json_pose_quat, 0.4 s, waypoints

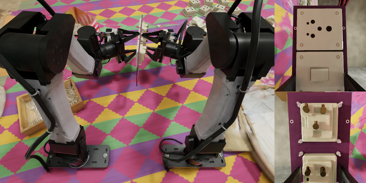R 396 -33 152, 42 91 -2, -7 1 -100, 57. L 388 1 153, 42 -90 -3, 6 -1 100, 74. Camera -86 1 565, 52 -1 -85, 0 -100 1
{"right": {"position": [0.396, -0.033, 0.152], "rotation": [0.689, -0.692, 0.175, -0.126], "gripper": 0.057}, "left": {"position": [0.388, 0.001, 0.153], "rotation": [0.683, 0.697, 0.174, 0.134], "gripper": 0.074}}

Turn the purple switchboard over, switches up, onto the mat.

{"right": {"position": [0.392, -0.030, 0.164], "rotation": [0.692, -0.695, 0.146, -0.131], "gripper": 0.036}, "left": {"position": [0.385, -0.004, 0.155], "rotation": [0.683, 0.700, 0.163, 0.133], "gripper": 0.058}}
